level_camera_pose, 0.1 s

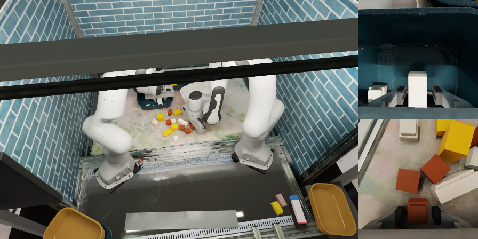R 89 1168 810, 0 100 0, -54 0 84, 44. L -133 1152 1013, -1 100 -1, 99 1 15, 44. Camera 1191, 0 81 59, 100 0 0
R522792452500600500446500584044 L467788503499600499599501515044

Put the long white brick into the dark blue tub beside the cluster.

R522793453500600499446501584036 L467790504499600500599501516044
